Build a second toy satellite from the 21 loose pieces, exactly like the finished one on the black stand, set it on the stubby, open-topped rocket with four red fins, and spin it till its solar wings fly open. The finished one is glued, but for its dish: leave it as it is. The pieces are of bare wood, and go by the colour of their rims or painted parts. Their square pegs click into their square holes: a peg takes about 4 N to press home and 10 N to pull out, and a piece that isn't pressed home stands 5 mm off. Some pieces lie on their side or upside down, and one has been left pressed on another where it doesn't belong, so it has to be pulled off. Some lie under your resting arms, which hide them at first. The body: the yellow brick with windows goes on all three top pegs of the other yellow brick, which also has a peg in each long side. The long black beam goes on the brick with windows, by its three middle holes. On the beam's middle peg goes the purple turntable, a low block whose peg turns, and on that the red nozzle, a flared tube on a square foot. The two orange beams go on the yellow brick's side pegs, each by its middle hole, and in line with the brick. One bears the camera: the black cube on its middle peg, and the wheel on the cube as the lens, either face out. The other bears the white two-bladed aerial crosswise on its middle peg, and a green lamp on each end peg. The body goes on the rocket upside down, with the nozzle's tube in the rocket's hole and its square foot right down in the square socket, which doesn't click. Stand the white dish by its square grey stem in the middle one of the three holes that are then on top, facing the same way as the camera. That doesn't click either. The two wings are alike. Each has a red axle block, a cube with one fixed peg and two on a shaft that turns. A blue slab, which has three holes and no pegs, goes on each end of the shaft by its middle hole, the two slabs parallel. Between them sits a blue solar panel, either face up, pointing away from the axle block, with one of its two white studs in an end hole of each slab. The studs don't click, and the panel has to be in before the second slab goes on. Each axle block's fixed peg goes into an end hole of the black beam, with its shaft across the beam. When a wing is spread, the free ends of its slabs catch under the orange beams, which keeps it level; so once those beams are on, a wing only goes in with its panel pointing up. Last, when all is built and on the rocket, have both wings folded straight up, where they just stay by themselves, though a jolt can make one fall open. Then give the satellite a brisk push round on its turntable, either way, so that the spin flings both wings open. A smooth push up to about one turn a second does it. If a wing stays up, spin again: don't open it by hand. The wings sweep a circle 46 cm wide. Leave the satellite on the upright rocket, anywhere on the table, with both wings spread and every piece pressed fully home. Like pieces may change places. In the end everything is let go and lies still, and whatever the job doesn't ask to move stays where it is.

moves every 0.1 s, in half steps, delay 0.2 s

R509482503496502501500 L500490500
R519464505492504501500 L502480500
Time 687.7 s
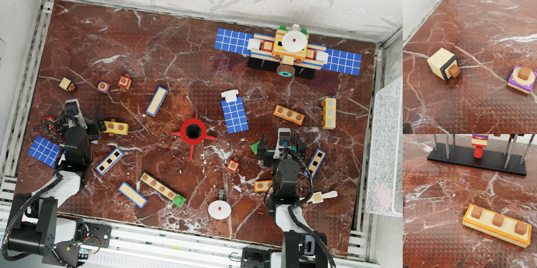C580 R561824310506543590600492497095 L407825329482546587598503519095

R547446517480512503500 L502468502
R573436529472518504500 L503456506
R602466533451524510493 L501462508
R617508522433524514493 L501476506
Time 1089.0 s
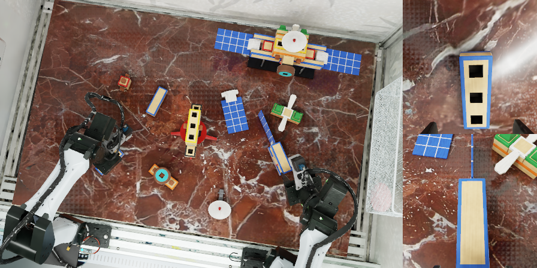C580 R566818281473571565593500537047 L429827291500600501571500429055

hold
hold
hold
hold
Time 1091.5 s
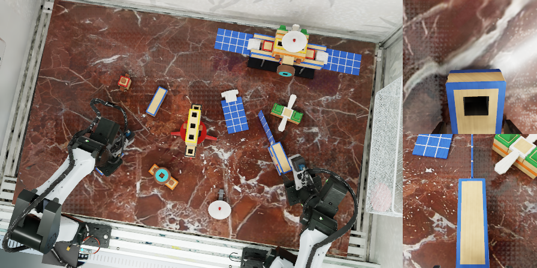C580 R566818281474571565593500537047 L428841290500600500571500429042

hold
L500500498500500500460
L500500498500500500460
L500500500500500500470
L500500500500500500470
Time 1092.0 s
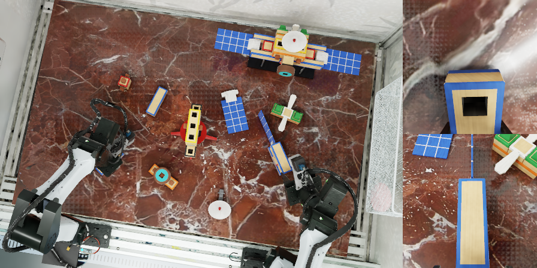C580 R566818281474571565593500537047 L428841290500600500571500429030

L500500500500500500470
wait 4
L497470507502502500490
L492440515506502499490
L475428532502516500490
L460424553502532500490
L438448568500552502490
L430474568496568503490
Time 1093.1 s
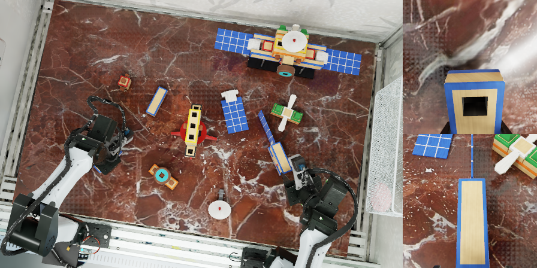C580 R566818281474571565593500537047 L426833294501600502568501427030

L441502550492566503490
L459512539494558503490
L481518521498542500490
L495520517502528500490
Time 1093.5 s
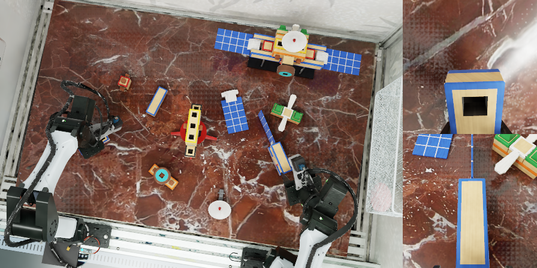C580 R566818281474571565593500537047 L416833303499600499549500413030

L500518516504516499490
L500522510502508500490
L499516506
L497510505
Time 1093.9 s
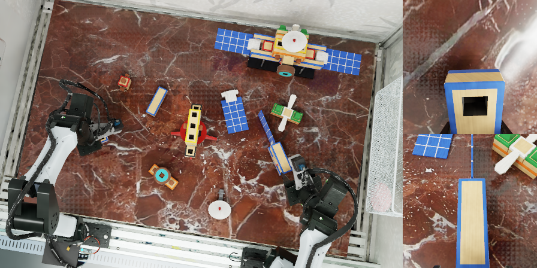C580 R566818281474571565593500537047 L415836305499600499539500408031

L499504504
L498502502
hold
hold
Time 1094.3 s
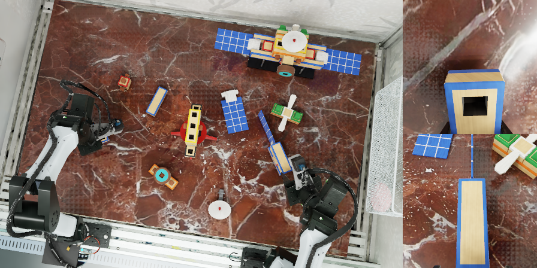C580 R566818281474571565593500537047 L415837305499600500539500408031

hold
L498508500
L498514502
L498520502
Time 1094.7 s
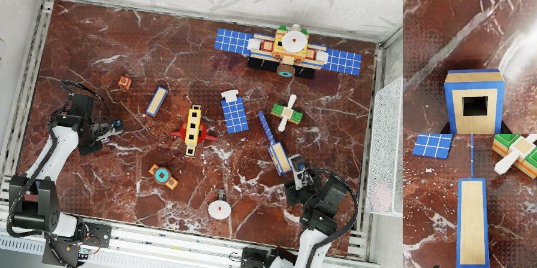C580 R566818281474571565593500537047 L415837305499600499537500407031

L500522500
L500518502
L500514502
L501506504
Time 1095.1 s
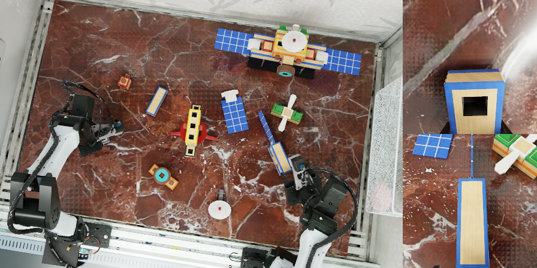C580 R566818281474571565593500537047 L415840305499600499537499407031

L500504502
L500504502
L500504502
L500504502
L500504502
L500504502
L500504500
L500504500502500498517
L500504500502500498517
L500504500500500498516
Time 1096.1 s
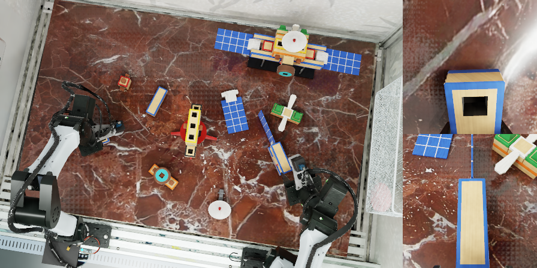C580 R566818281474571565593500537047 L415841305499600499537499407031

hold
hold
hold
hold
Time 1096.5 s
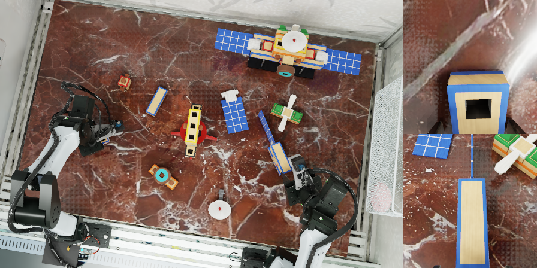C580 R566818281474571565593500537047 L415841305499600500537500407046

L505480503502500500500
L509462507504500499500
L511446504
L509432503506498499500
L511416482510494496500
L511408456511490494500
L515404451522478488500
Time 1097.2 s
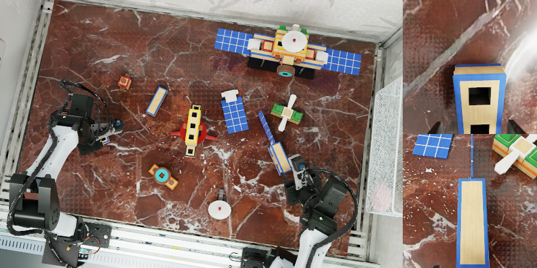C580 R566818281474571565593500537047 L415836306499600502537502407046

L515408451530470483500
L523432480538458474500
L530450512545450467500
L540470546550446458500
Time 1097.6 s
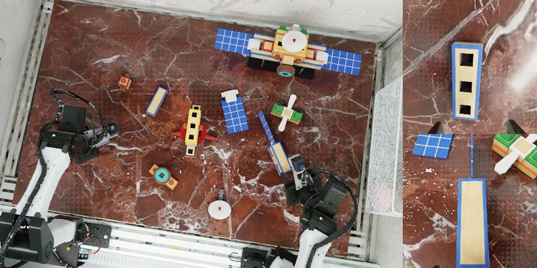C580 R566818281474571565593500537047 L416822300504598518548514413046

L546476578557444451500
L550470600564444444506
L552462611569446437506
L551464622568450433505
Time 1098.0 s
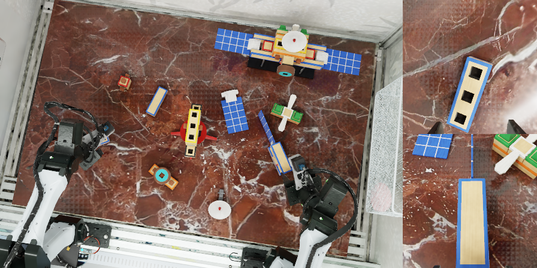C580 R566818281474571565593500537047 L420823304512591540571520433049

L551466632567454433500
L551476646561462436500
L551482656558470440500
L549482656555478451500
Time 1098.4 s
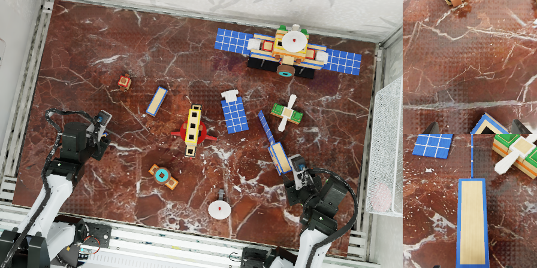C580 R566818281474571565593500537047 L425829317520576562589512456053

L548476652552482459500
L547458630548488468500
L544442617545492475500
L538434589540496482500
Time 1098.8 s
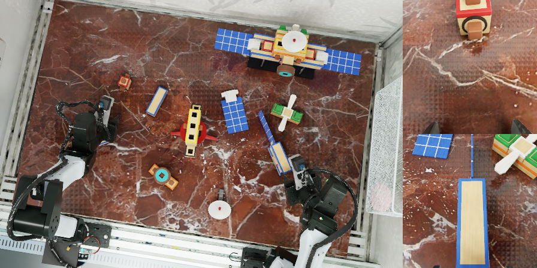C580 R566818281474571565593500537047 L430840333524565572594502467053

L530448562528496487500
L521456541521498491500
L515458534517498493500
L511460529515498494500
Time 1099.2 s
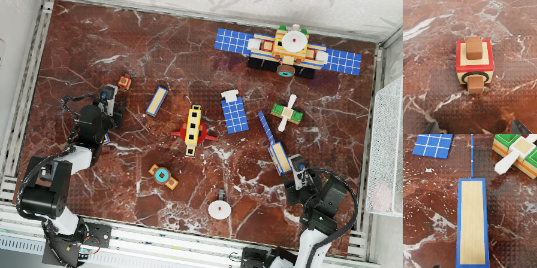C580 R566818281474571565593500537047 L434837341527556578595500467053

L510462527515498494500
L510464527513498494500
L510466525513498494500
L509470521512498496500
